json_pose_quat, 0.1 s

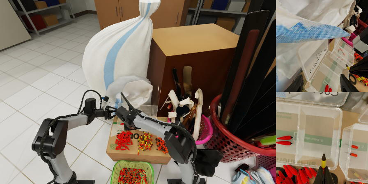R 324 -11 54, 39 -1 -92, 7 -100 4, 4. L 417 103 93, 30 -91 -29, -79 -40 46, 59. Camera -91 -52 800, 70 0 -71, -1 -100 -2
{"right": {"position": [0.324, -0.011, 0.054], "rotation": [0.015, 0.979, 0.039, 0.201], "gripper": 0.004}, "left": {"position": [0.417, 0.103, 0.093], "rotation": [0.460, 0.747, -0.293, 0.381], "gripper": 0.059}}

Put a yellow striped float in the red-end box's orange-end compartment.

{"right": {"position": [0.338, -0.004, 0.069], "rotation": [-0.001, 0.973, 0.013, 0.232], "gripper": 0.000}, "left": {"position": [0.417, 0.104, 0.093], "rotation": [0.460, 0.746, -0.293, 0.382], "gripper": 0.060}}
